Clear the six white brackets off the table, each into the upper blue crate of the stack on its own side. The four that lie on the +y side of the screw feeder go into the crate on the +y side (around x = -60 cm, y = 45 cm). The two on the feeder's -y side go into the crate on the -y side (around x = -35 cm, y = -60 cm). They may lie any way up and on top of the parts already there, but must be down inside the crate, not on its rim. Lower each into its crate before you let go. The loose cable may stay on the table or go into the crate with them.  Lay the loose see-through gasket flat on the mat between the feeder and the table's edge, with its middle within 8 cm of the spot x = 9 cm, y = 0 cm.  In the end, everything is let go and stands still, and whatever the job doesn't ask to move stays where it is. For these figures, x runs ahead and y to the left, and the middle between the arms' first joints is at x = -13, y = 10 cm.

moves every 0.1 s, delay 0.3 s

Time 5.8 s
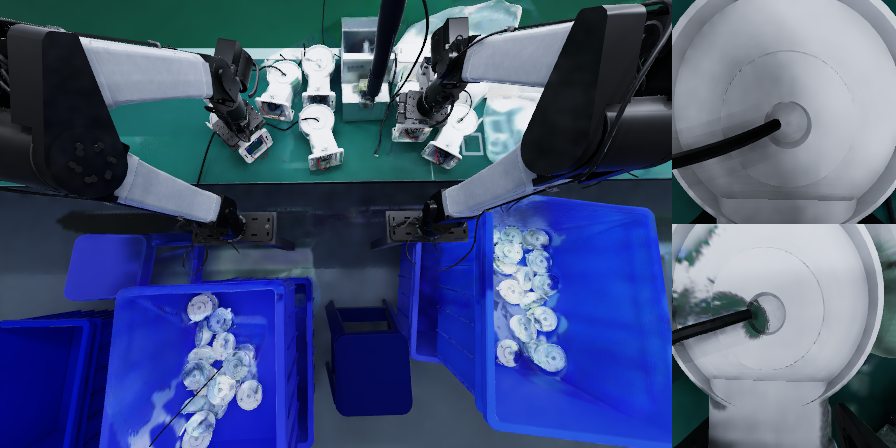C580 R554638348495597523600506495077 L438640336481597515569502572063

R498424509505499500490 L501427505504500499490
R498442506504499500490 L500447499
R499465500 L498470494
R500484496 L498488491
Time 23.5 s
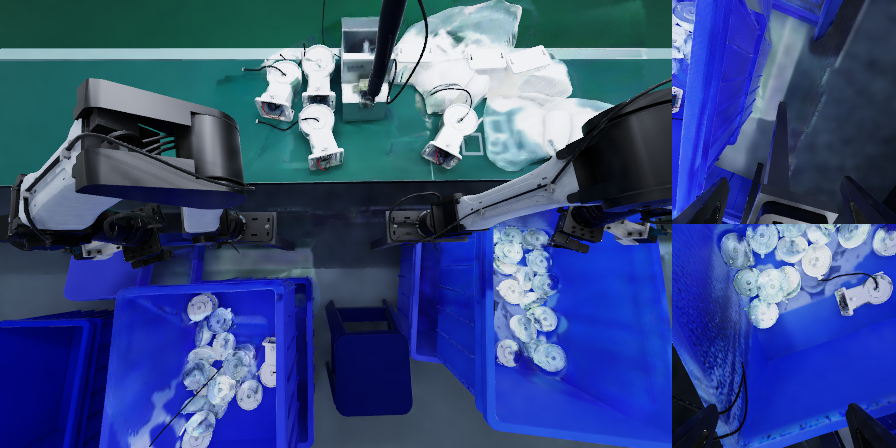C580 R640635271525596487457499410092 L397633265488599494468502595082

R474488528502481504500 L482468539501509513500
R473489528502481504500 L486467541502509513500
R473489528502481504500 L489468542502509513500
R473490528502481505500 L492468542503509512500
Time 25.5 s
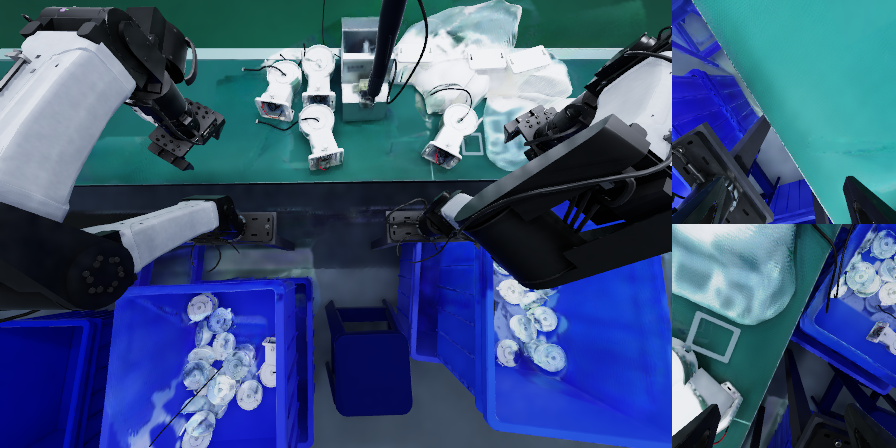C580 R603612308524597509543498410091 L427614312479598501551510585086

R476496529501486502500 L543483529514510498500
R477497529501487502500 L544483530514510497500
R478498529501487502500 L546483530514511496500
R480499527501488501500 L549483532514511495500
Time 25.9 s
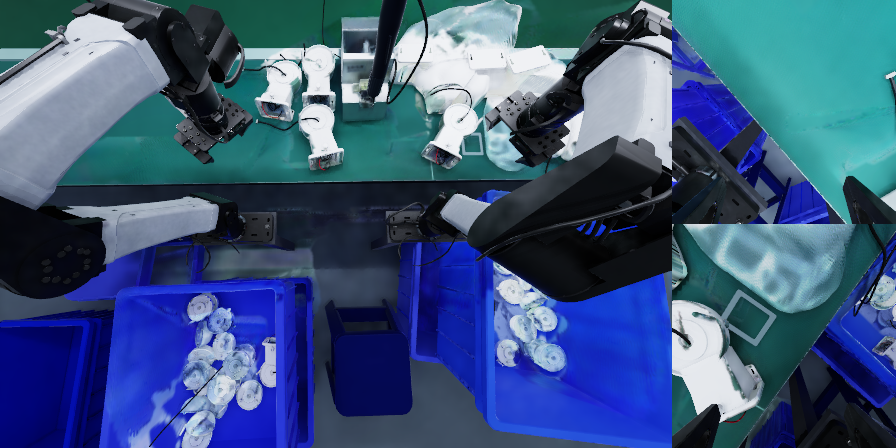C580 R594611316522597514558498419091 L440614315478597504564512576086

R481499527501488501500 L551484532514512495500
R484501526501489501500 L553484532514512494500
R487503526502489501500 L554483532514513493500
R488504524502490500500 L555483532514513492500
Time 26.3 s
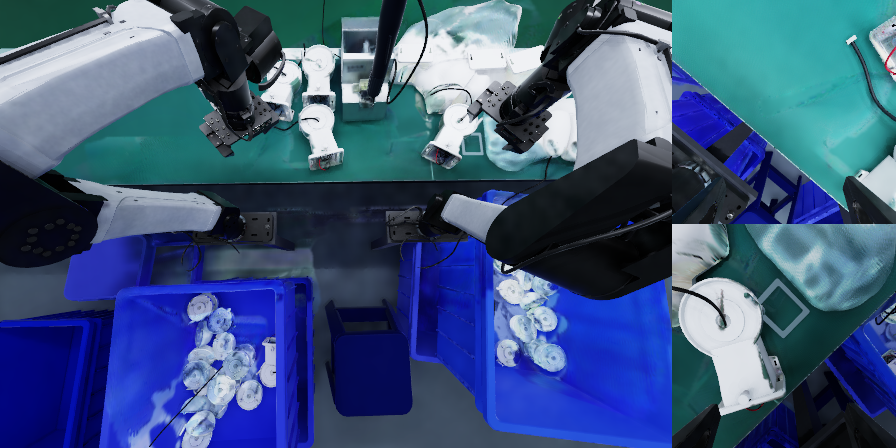C580 R586611322518597516570498429091 L452614318478597506575513565086

R490506522503489500500 L556483531514514492500
R491509520502489501500 L558484530513515492500
R493512517501489501500 L558483529512516491500
R492514514500490502500 L555486528512516491500
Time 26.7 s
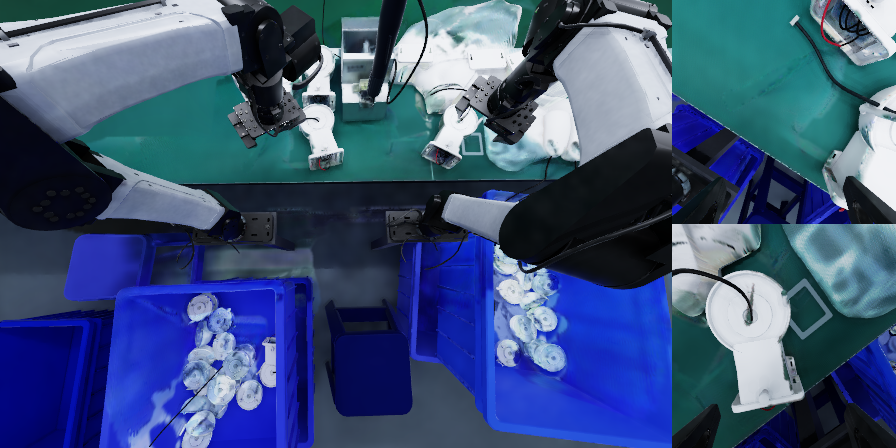C580 R582612327516597518577498436091 L465614322479597510584513554086

R492513512500490502500 L550488526511515491500
R493511511501492502500 L545489523511514491500
R493509510501493502500 L536487521511510491500
R493508509500494503500 L531489519511510490500
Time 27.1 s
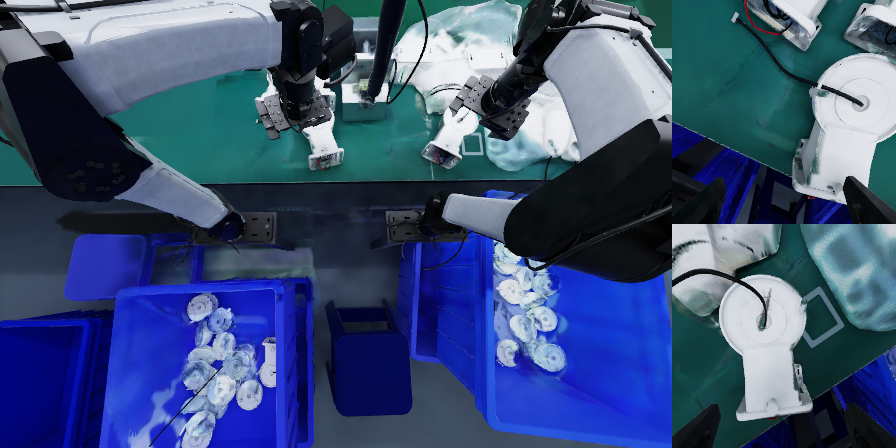C580 R581614330516597520581498442091 L478615326481597514591512541086

R493507509500494503500 L528490519510509490500
R493507509500494503500 L528493518510509490500
R493507508500495503500 L526495516509508491500
R493507507500495503500 L525496514509508492500
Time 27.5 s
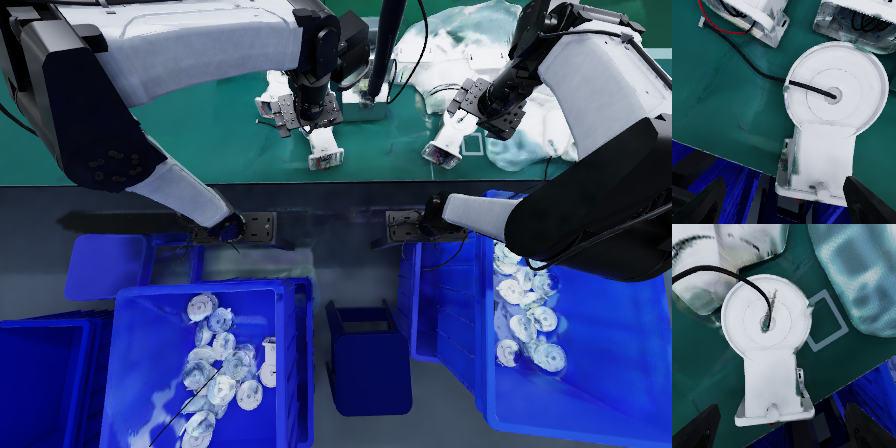C580 R580616330516597521583498445091 L483617328483597516594511532086

R493508507500495503500 L524496513508507492500
R493508507500495503500 L524496512508507492500
R493507508500495503500 L523495513508507491500
R493506508500495503500 L522493512508506491500
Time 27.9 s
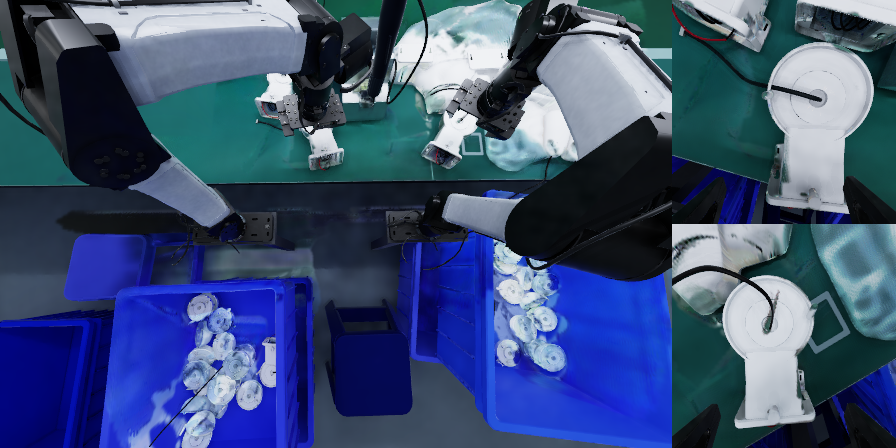C580 R580616331516596521584498446091 L486619329485597517596510526086

R493505507500496503500 L521490512508504491500
R494505507500496504500 L521488512508503491500
R494506507500496504500 L520488511508503491500
R495505506500497503500 L520488511508503492500
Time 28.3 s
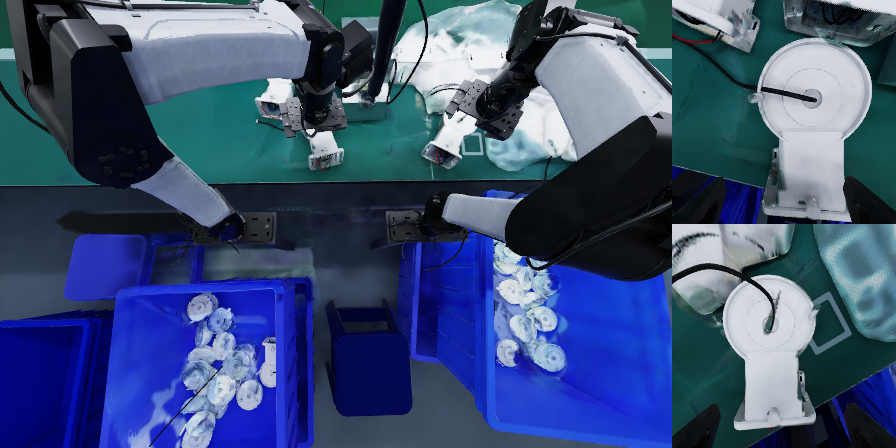C580 R580617331516596521585497447091 L486621330486597518597510522086

R497502504 L519488510507502492500
R498500502 L517488509507502493500
L513488509506501494500
L509489508505500495500
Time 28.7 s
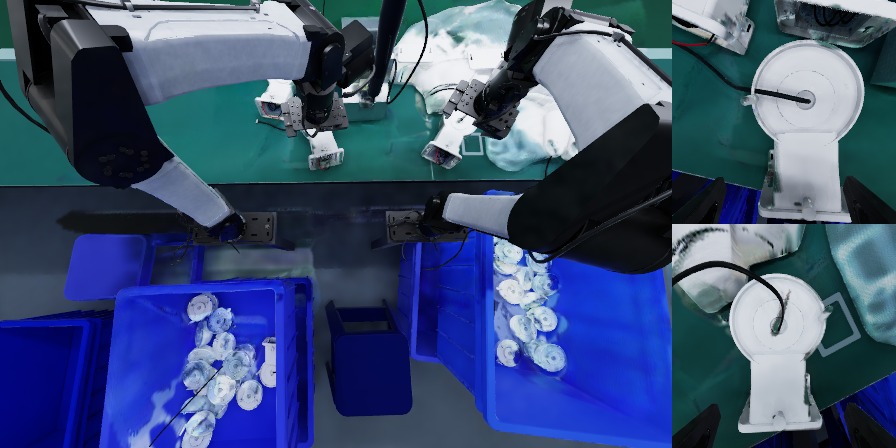C580 R579618332513597521586500449091 L488622330488597519597508521086

L506489506504500496500
L503491504503500497500
L501494502
L499498501
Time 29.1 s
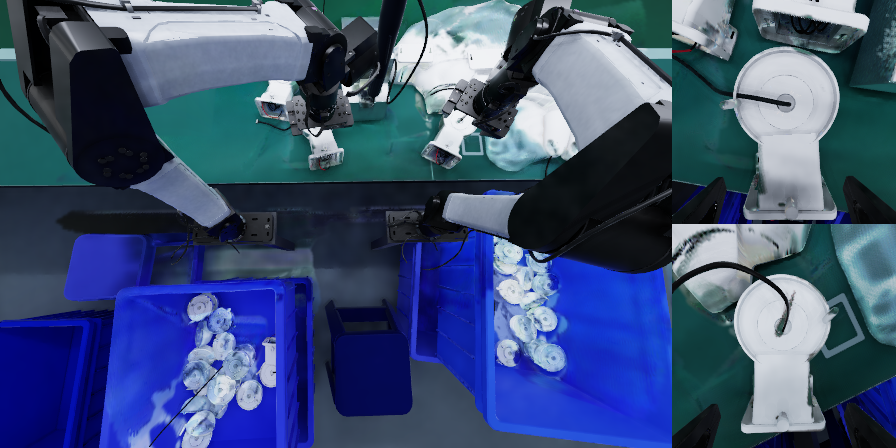C580 R579618333512597522587500450091 L491620332492597523598503520086

hold
hold
hold
hold
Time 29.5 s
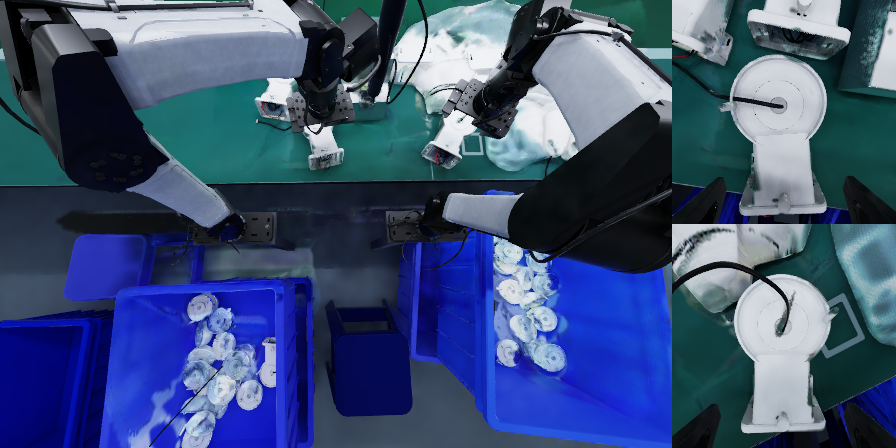C580 R579618333512597522587500450091 L492618332495597525598500520086

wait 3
R500512500500499500500 L499514499499498501500
R500525500500498500500 L499527498499497501500
R501537500 L498539498499497501500
R501540502 L497548498499497502500
R502535507503499499500 L499548499
R503531510504499499500 L501545501
R503523511505500499500 L503537501
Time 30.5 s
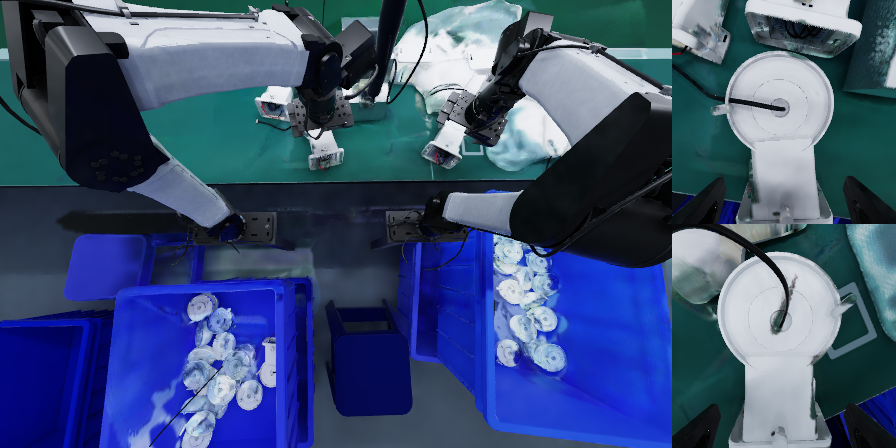C580 R578627331511598519587499451091 L491624332494597525598500520086

R503519510505500499500 L503531501
R503512508505500499500 L501524500
R502508507504500499500 L500520498
R502504505503500499460 L498516497498499501460
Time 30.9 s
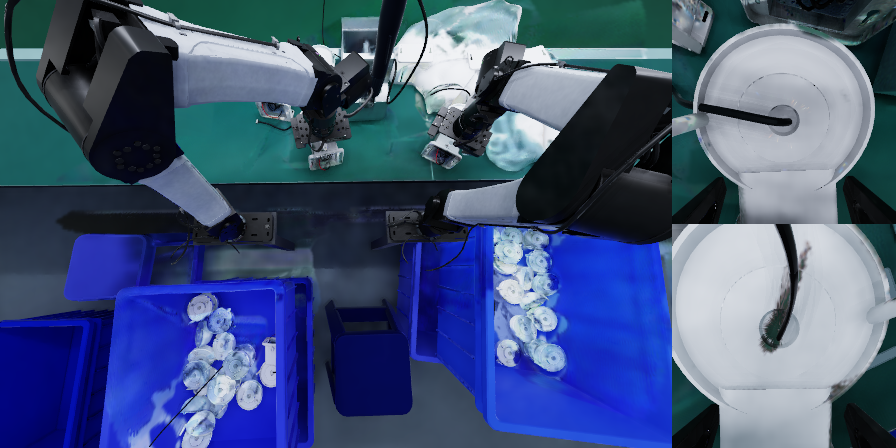C580 R578637331511598518587499451091 L491635332494597525598501521086

R502503503502500499460 L497515496498498502460
R501502501501500500460 L496514495497499502460
R501502500500500500460 L498514496497499501460
R501502500500500500460 L498514496497499501460
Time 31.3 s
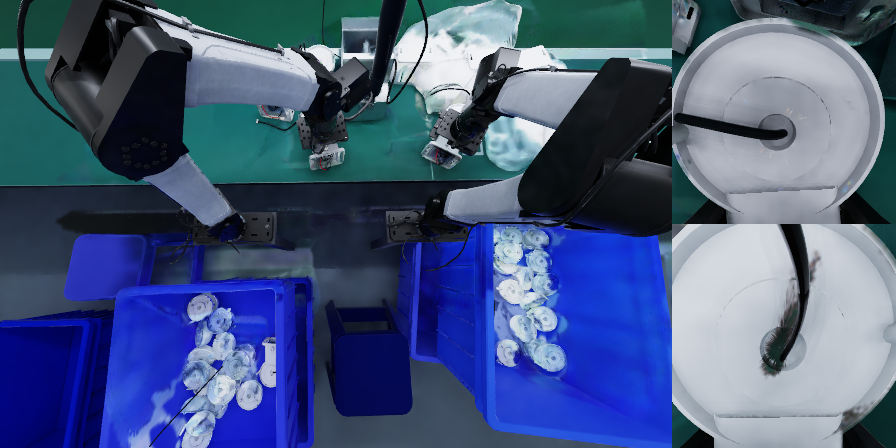C580 R578639333512597521587500451067 L492637333494596526598500521066

R501502500500500500460 L498514495497499501460
R501495500 L498506495
R501487500 L498498496
R501470500 L498481496
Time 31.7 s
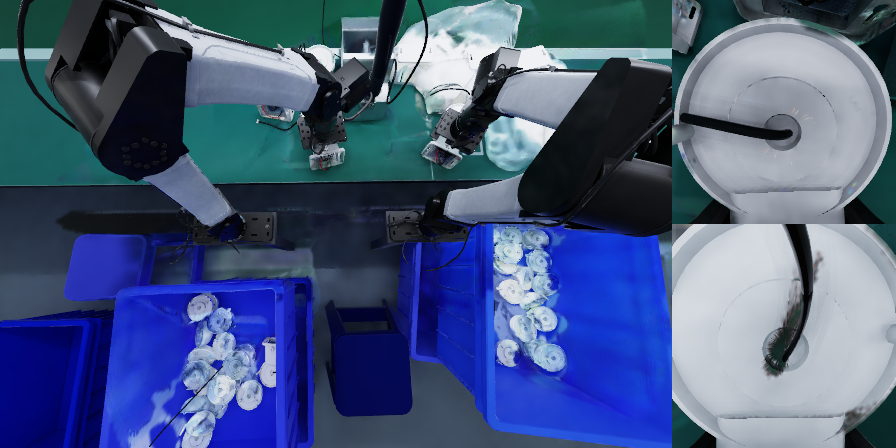C580 R578639333512597521587500451063 L491637333494596526598500521063

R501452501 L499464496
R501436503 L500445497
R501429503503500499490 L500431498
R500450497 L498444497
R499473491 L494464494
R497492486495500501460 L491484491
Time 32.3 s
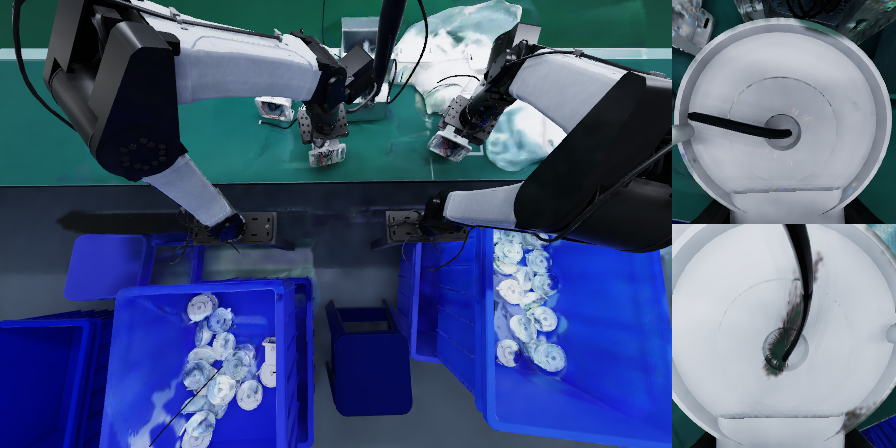C580 R579627334512597522587500451063 L492630333493597524598502521063

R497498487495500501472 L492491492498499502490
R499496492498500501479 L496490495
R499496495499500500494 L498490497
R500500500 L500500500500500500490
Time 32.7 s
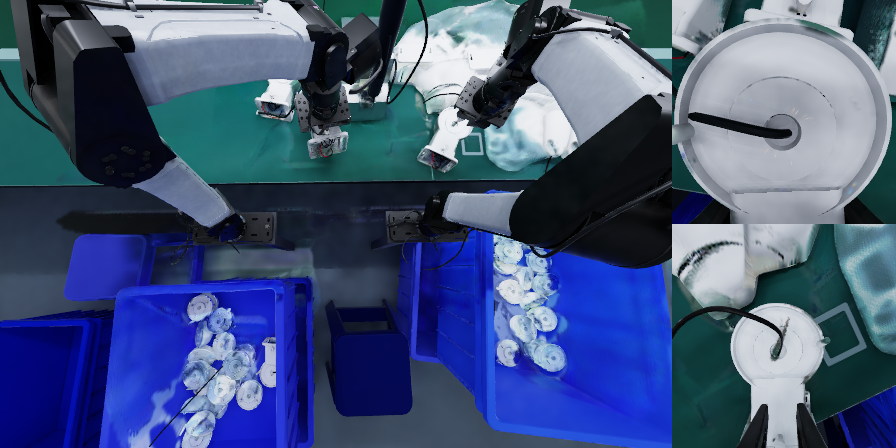C580 R579619335512597523587500451014 L492621333493597525598502521063

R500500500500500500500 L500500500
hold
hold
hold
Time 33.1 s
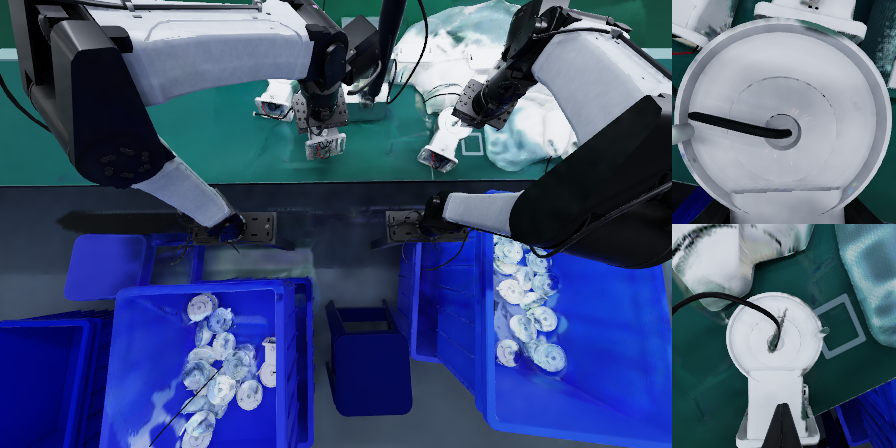C580 R578619333512597521588500452000 L491620332491597523598504521063

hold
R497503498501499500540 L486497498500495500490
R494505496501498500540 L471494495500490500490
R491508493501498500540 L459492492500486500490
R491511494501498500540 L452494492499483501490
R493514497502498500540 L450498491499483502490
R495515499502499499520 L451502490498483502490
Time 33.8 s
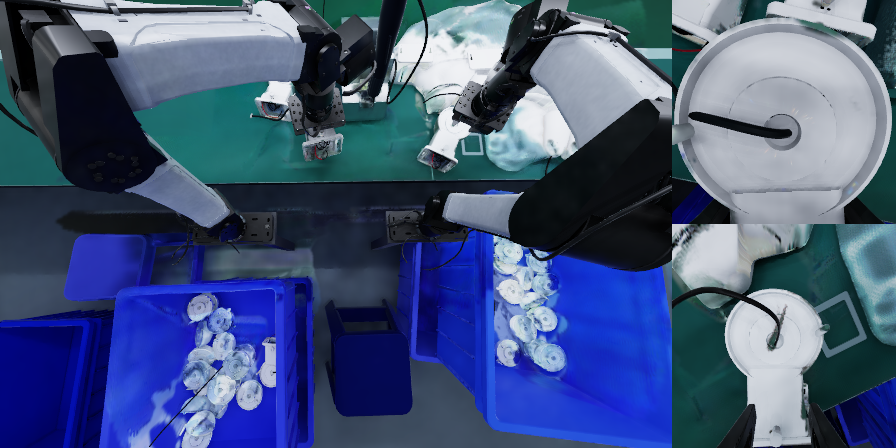C580 R578620332511597521588500452043 L488619331492597524597502525063

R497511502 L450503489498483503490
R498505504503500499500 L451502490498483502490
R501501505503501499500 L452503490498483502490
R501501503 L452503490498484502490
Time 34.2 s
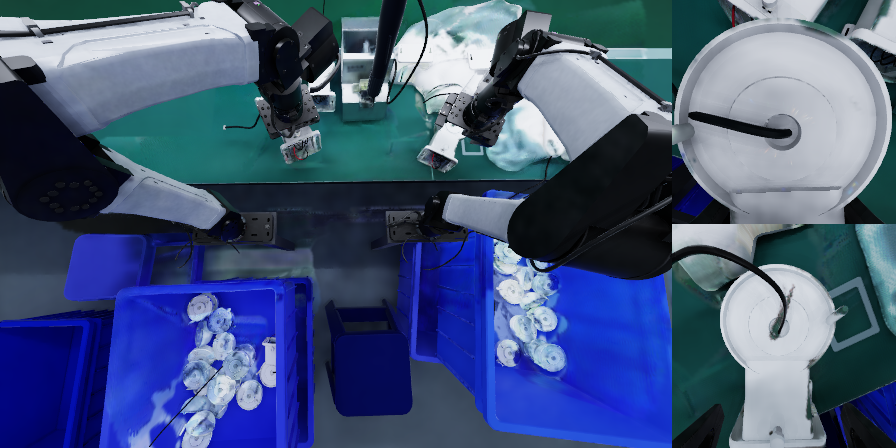C580 R575624329511597520589499455086 L473617329489597523591501541063

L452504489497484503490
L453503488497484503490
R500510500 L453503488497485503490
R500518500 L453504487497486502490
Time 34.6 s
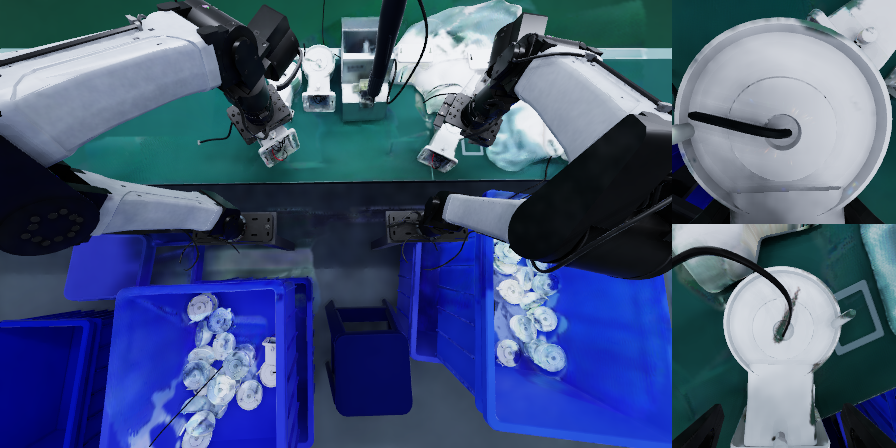C580 R575624330511597521589500455086 L458617327485597521582500558063

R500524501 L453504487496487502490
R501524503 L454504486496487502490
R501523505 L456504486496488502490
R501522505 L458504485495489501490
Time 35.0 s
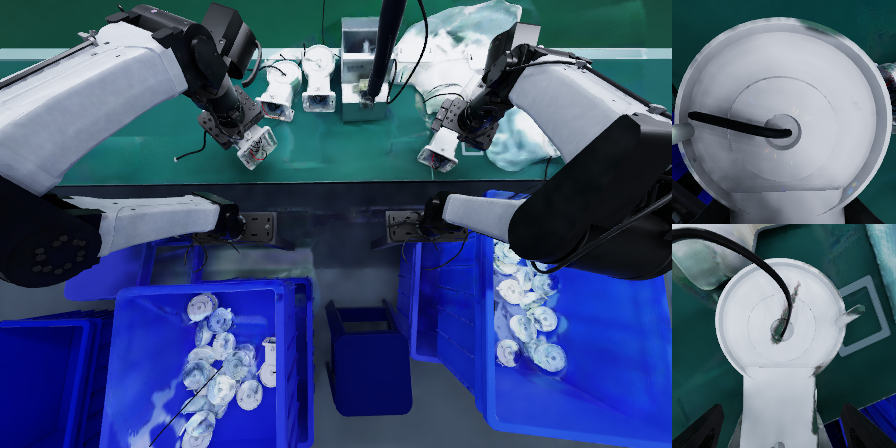C580 R575628329511597521589500455086 L443617325482597518568499573063

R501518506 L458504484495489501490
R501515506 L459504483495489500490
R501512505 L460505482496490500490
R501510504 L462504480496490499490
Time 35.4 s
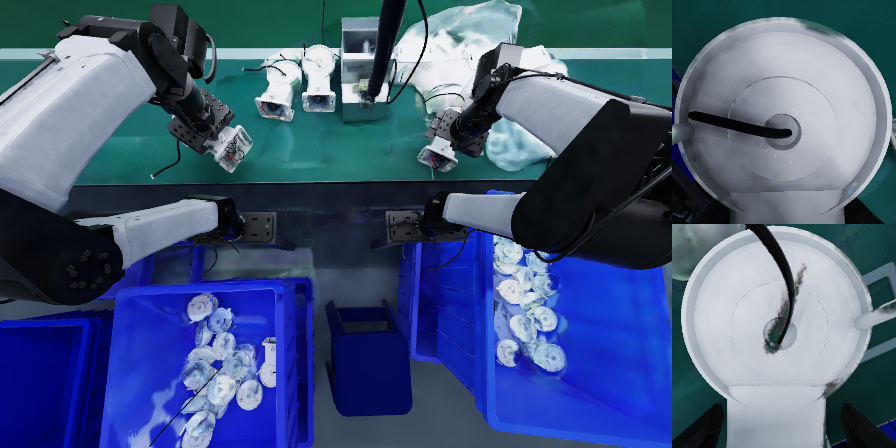C580 R575635329511597521589500455086 L428617322478596514553500584063

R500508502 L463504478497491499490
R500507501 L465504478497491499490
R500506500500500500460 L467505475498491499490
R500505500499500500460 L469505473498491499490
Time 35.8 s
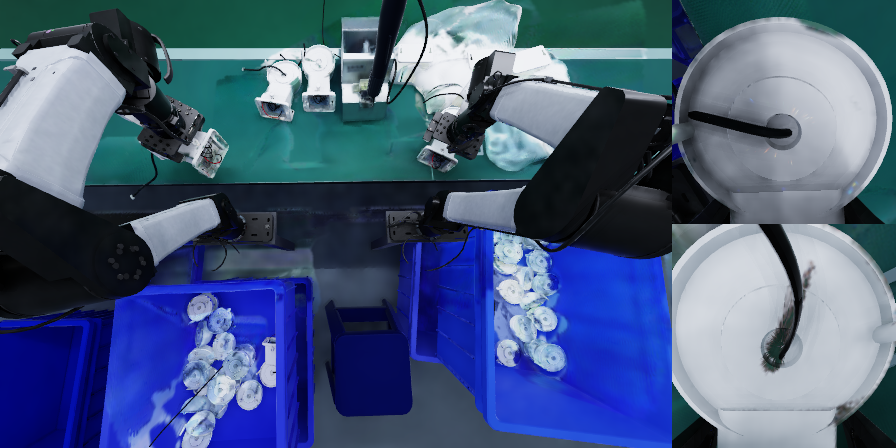C580 R575638330512597523589500455086 L414617316476597508537501593063

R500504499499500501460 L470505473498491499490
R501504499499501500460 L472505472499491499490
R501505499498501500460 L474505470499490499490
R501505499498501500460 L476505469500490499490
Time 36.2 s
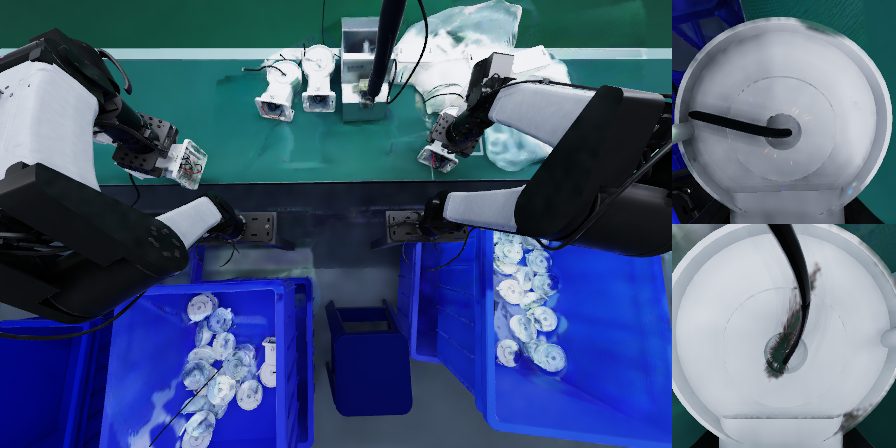C580 R575639331511596524589501455063 L402617307475597502521503598063

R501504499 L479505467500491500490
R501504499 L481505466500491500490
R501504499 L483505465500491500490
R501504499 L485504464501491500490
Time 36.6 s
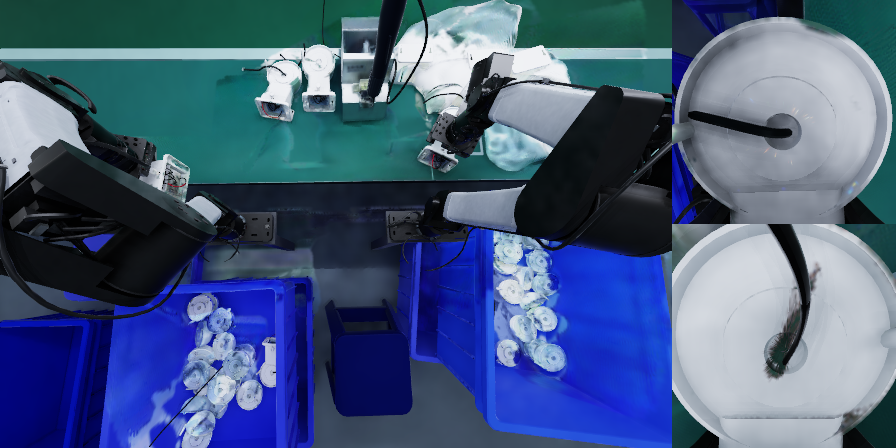C580 R575639331511596524589501455063 L394618295476597497503504600063

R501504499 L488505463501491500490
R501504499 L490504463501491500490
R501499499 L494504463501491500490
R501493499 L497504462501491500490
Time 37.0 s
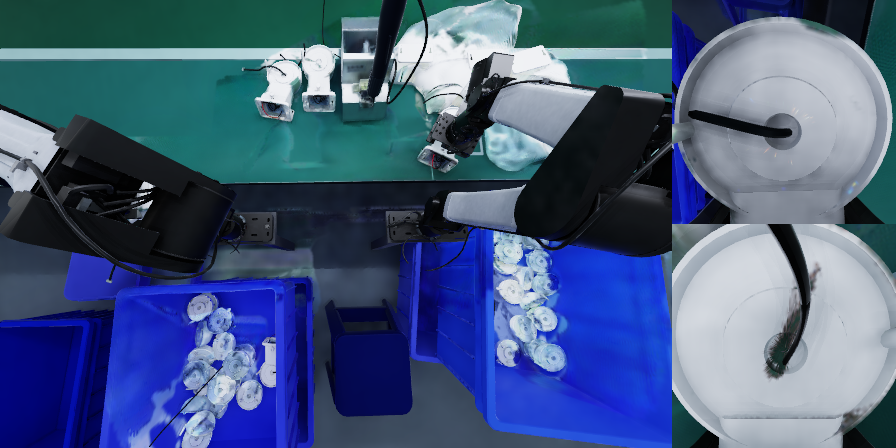C580 R575639331511596524589501455063 L389619282477597493486504599063

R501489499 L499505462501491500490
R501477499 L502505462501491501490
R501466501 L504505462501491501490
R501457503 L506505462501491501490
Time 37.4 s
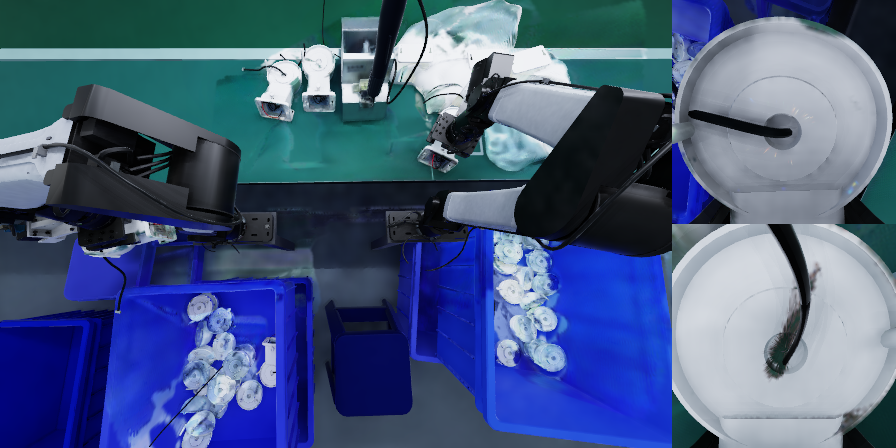C580 R575639330511597523589500455063 L389620268479597490469504595063

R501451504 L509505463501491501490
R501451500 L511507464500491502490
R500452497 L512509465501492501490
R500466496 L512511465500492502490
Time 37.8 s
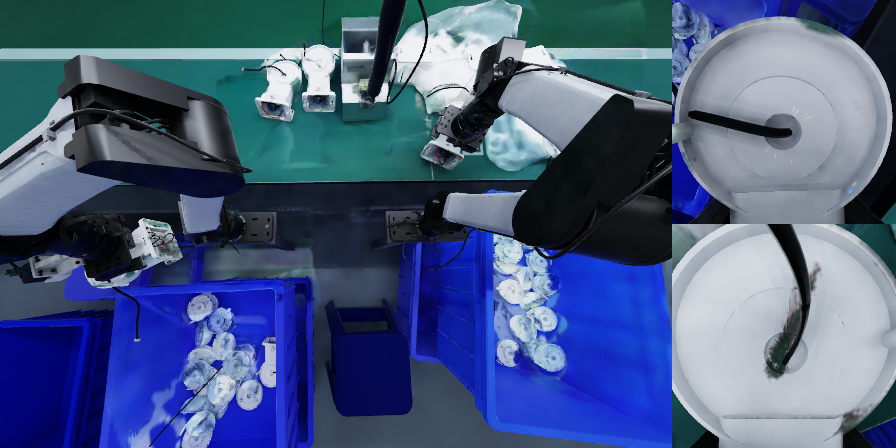C580 R575631331511597522589500454063 L393621254482597486452503588063

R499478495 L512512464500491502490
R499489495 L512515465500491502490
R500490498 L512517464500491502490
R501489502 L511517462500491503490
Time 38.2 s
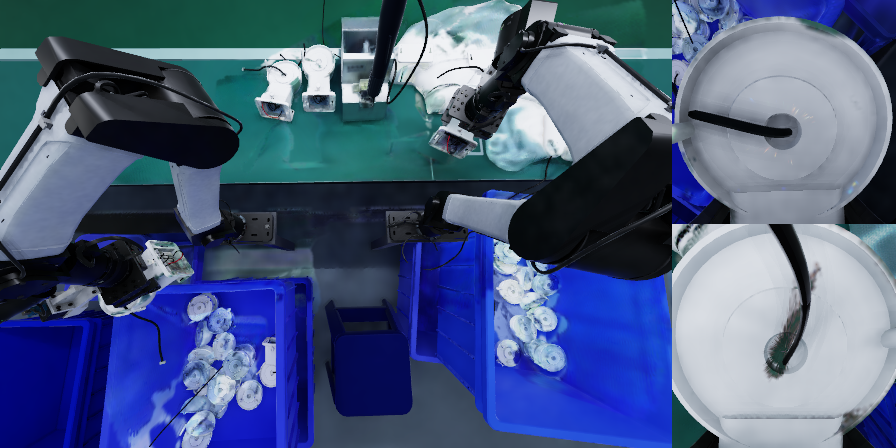C580 R575620331511597522589500454063 L399623242485597483438504579063

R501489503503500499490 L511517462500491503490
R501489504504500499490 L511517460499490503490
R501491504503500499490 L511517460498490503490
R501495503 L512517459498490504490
